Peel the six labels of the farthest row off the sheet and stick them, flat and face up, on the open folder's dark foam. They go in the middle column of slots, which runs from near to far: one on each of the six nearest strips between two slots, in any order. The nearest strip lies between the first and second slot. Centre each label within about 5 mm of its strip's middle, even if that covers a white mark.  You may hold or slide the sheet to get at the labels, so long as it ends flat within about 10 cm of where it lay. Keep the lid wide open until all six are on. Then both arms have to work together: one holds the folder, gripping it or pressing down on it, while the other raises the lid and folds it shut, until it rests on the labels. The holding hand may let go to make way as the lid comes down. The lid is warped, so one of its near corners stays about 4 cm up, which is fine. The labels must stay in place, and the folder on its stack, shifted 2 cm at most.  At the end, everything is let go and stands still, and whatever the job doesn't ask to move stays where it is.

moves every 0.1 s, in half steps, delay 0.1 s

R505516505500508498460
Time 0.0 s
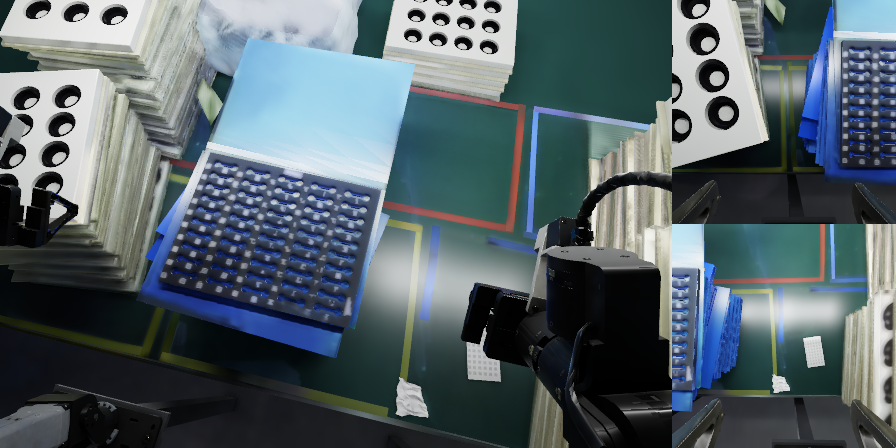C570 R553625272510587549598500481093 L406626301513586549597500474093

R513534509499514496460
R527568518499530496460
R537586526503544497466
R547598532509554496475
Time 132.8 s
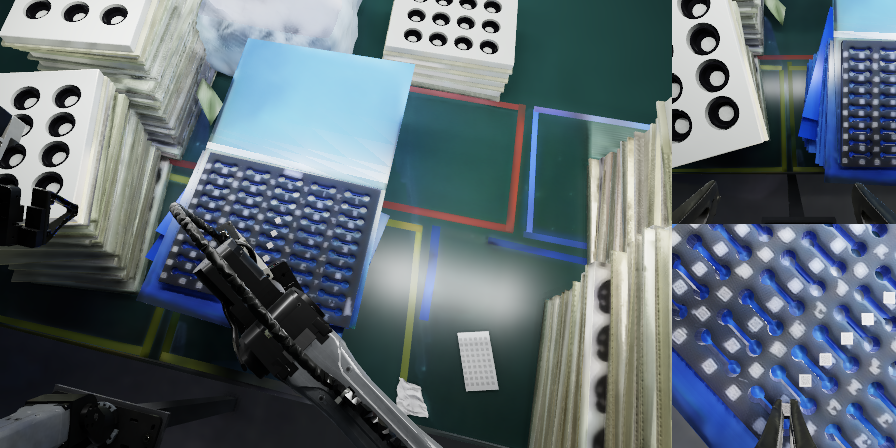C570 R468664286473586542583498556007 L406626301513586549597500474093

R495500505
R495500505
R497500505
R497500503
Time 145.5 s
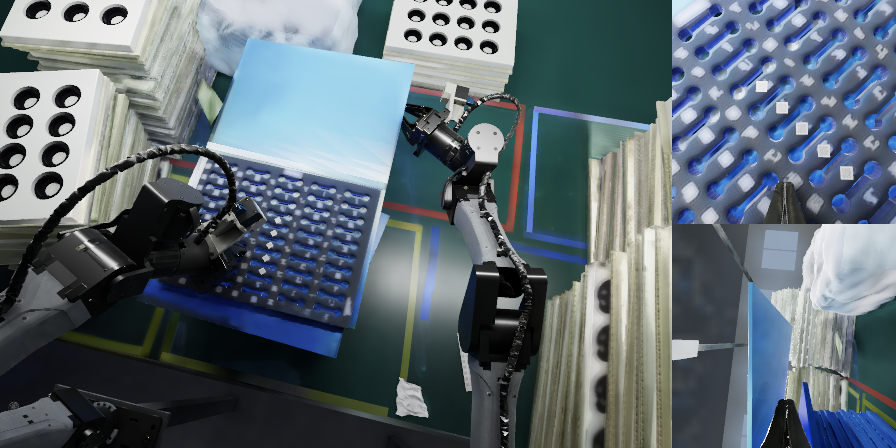C570 R526667374427493568502599512002 L463665297550580532550503414002

R498542500494500499500 L462586472484498518500
R500538500494500499500 L462586472480498521500
R500534500494500499500 L464580472478498522500
R500520500 L462582468477498524500
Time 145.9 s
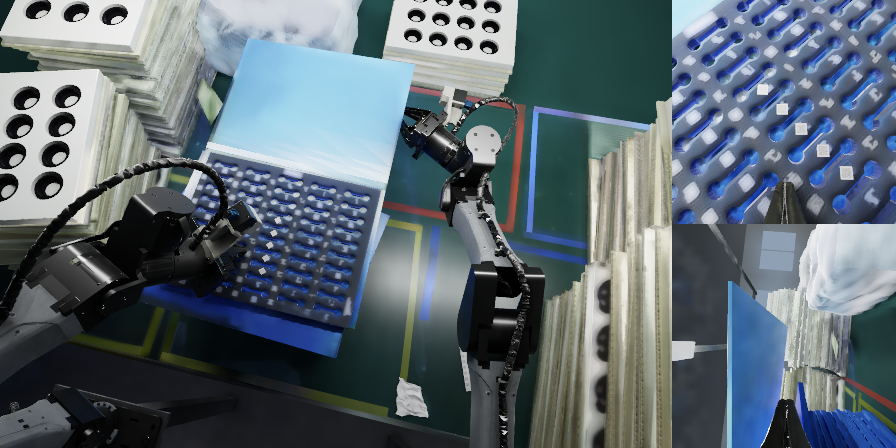C570 R526671374427495568502599510002 L463665297554576536550505414002

R500504500 L462582468475498524500
L462582468475498524500
L462582468477498524500
L462580468477498524500
R500486498 L462582468477496524500
R500472498 L462584468475496524500
R500452498504498499500 L460584469475496524500
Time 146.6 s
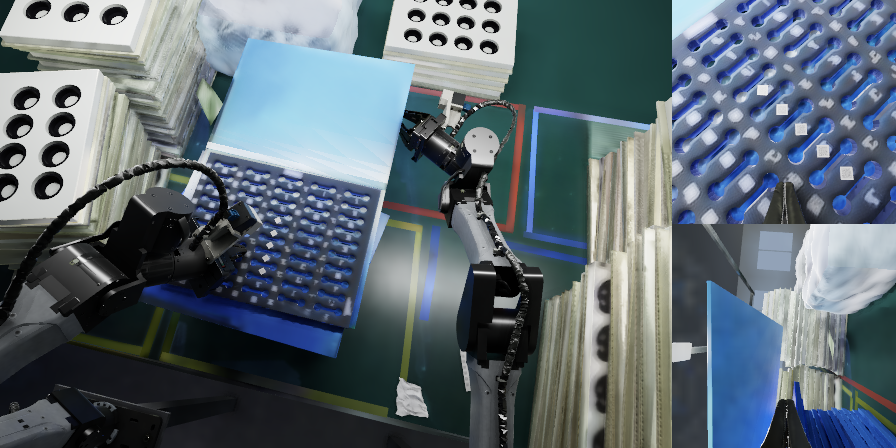C570 R526673374427496568503600509002 L463665297554576536550505413002

R500432498507498496500 L460582470475496524500
R500408498514496490500 L460580469475496524500
R499382496523494486500 L462582468475498524500
R498344492535490481500 L462580468475498524500
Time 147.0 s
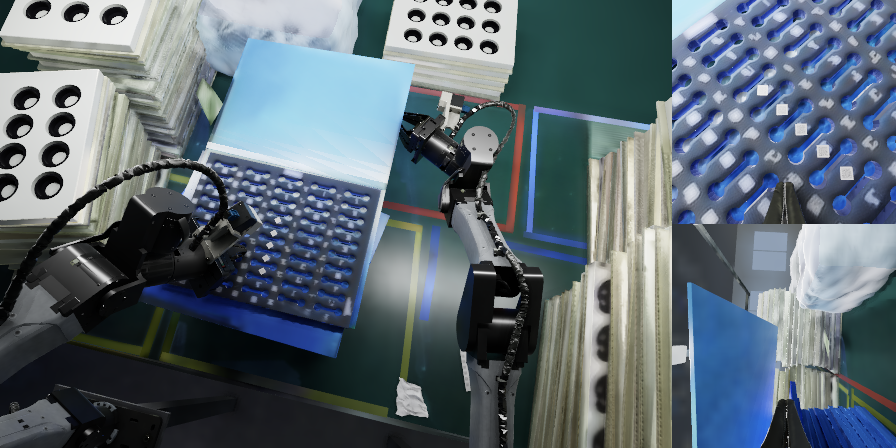C570 R526675374427499568504600506002 L463665297554576536550505413002

R498318484544486479500 L462580468475498524500
R497300470550484476500 L462580468475496524500
R494300456551484473500 L460580469475496524500
R489298437553482473500 L460580469475496524500
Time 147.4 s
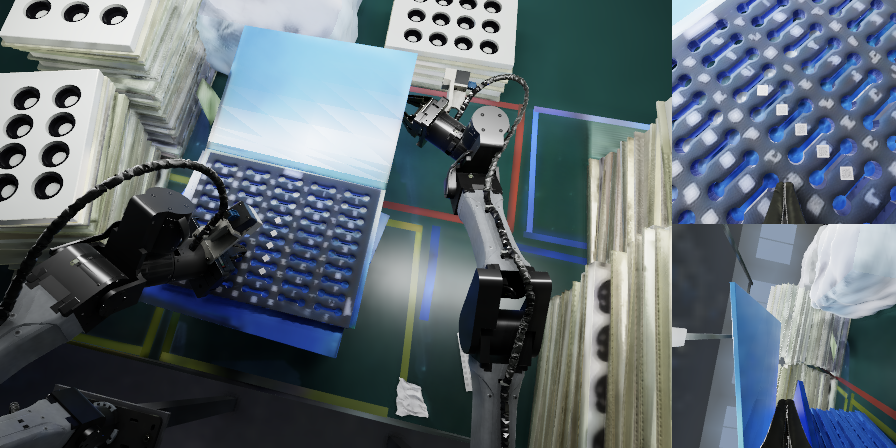C570 R524660374423497564513597520002 L463665297554576536550505413002

R485296421557482472500 L460580469475496524500
R483304401566484468500 L462580468475496524500
R482318389573488462500 L462580468475496524500
R478336376580492458500 L462580468475496524500
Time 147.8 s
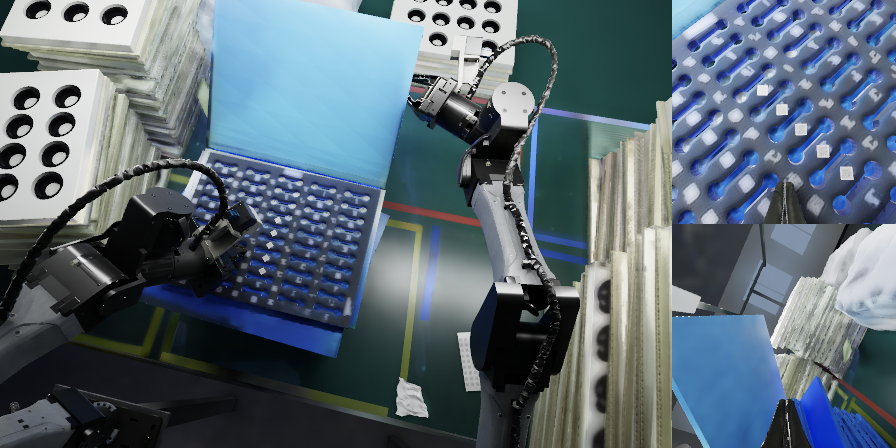C570 R522637365419494558523588542002 L463665297554576536550505413002

R476344366588494456500 L460580469475496524500
R471368355591494458500 L460580469475496524500
R465386346591494458500 L460580469475496524500
R462418349583494462500 L462580468475498524500
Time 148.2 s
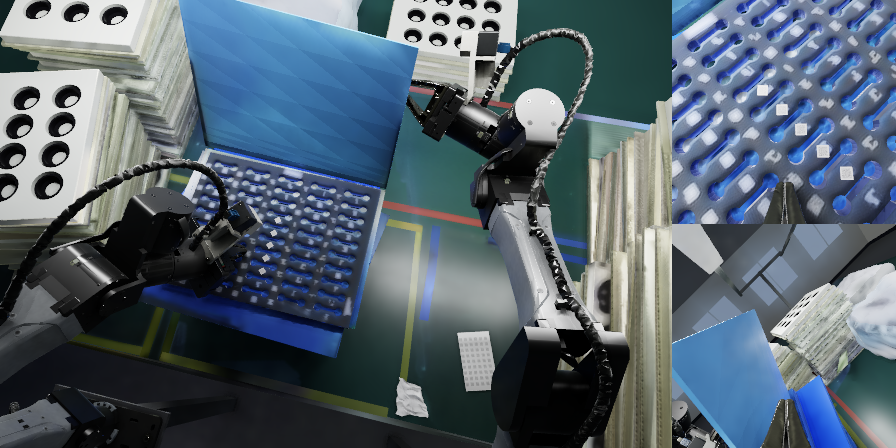C570 R520621348417492554538563568002 L463665297554576536550505413002

R461442355578494467500 L462580468475498524500
R466466376562494475500 L470558478480496519500
R472482393548496484500 L481534488483496514500
R480488416535498490500 L489510496486496510500
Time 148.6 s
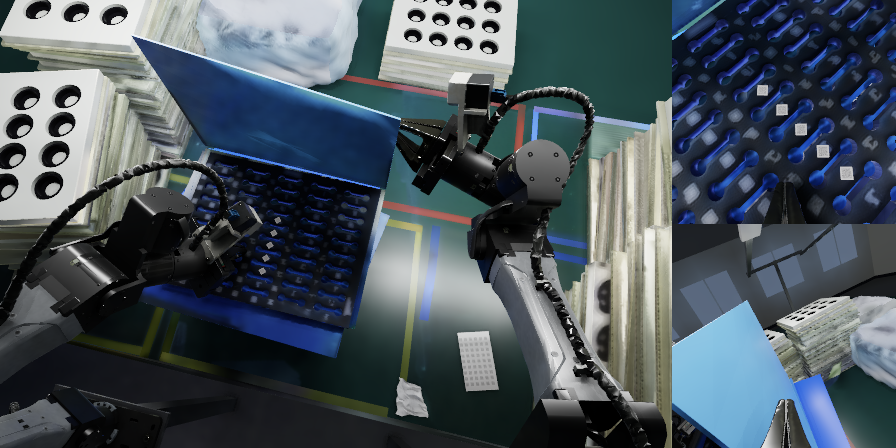C570 R514618328414490550544534583002 L463665297554576536550505413002

R483490430525498494500 L497490505489496505500
R487482446522498497500 L495476503495496497500
R491480453518500498500 L495460503502496489500
R492478457516500498500 L481448490504496489500
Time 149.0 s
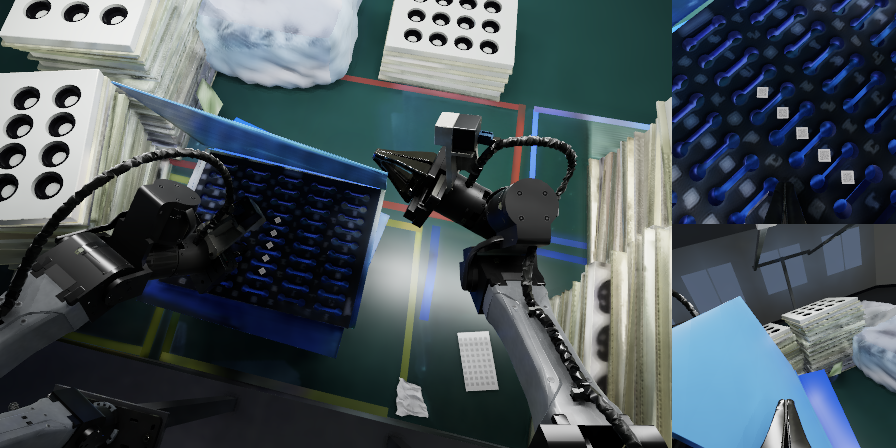C570 R512622319413489549545526586002 L463665298552579533550503413002

R492480459514500497500 L468436477505498488500
R493482461511500495500 L433430444504498491500
R493486461508500492500 L404436416502498493500
R494494456507502488500 L397458403
